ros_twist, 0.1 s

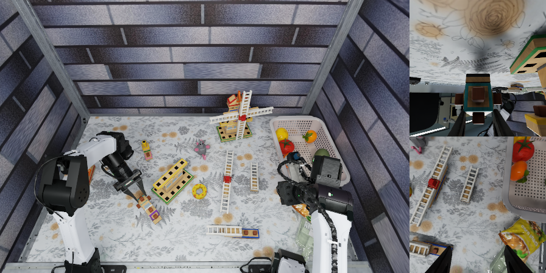R 216 -326 205, 56 10 -82, 17 -99 0, 58. L 246 181 82, -50 -49 -71, 68 -73 3, 30. Camera -120 -59 874, 64 0 -77, 0 -100 0

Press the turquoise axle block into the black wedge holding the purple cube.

right_twist: {linear: {x: 0.000, y: 0.000, z: 0.000}, angular: {x: 0.00, y: 0.00, z: 0.00}}
right_gripper: {position: 0.058}
left_twist: {linear: {x: 0.000, y: 0.000, z: -0.024}, angular: {x: 0.00, y: 0.00, z: 0.00}}
left_gripper: {position: 0.000}
